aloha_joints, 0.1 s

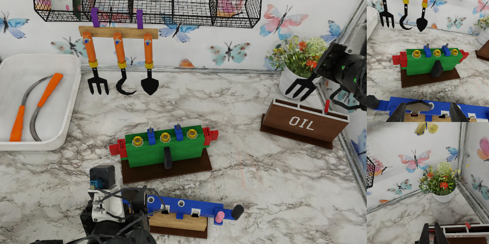R joints -6 89 83 -22 4 16, 466 -368 312, 88 -16 -45, -29 -93 -23, 9. L joints -76 70 44 -22 -55 -54, 205 61 193, 89 -17 -42, -10 -98 19, 54. Camera 1 -4 698, 59 -7 -80, -3 -100 6
[-1.320, 1.218, 0.776, -0.386, -0.951, -0.947, 0.56, -0.101, 1.545, 1.444, -0.383, 0.070, 0.281, 0.09]

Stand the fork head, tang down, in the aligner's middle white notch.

[-1.255, 1.172, 0.871, -0.375, -0.854, -0.953, 0.57, -0.049, 1.479, 1.379, -0.378, 0.023, 0.450, 0.00]
